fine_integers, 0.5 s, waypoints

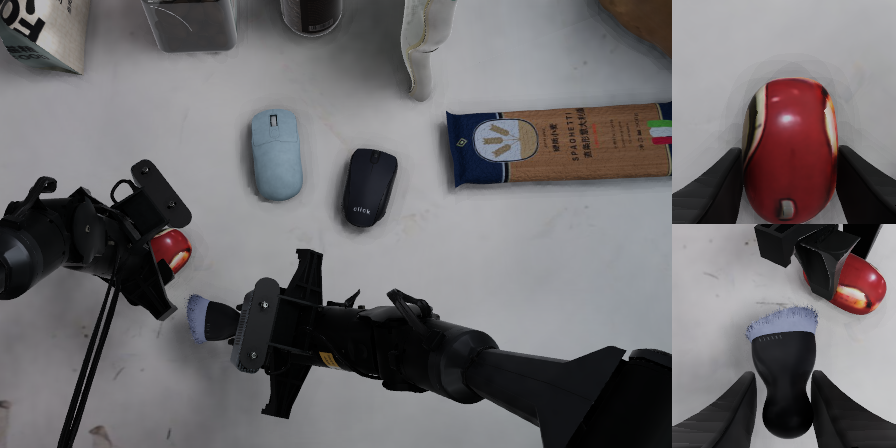R 202 87 69, 20 70 -69, 98 -18 10, 28. L 282 205 24, 16 -16 -97, -77 -64 -2, 50. Camera 20 -10 987, 31 1 -95, 3 -100 0
20176,8690,6937,-19151,-16725,-9170,2829,28192,20523,2437,27502,-12978,3257,5036

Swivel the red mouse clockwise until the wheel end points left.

20177,8693,6947,-19136,-16719,-9196,0,28588,20465,2237,21373,-20614,2456,3978
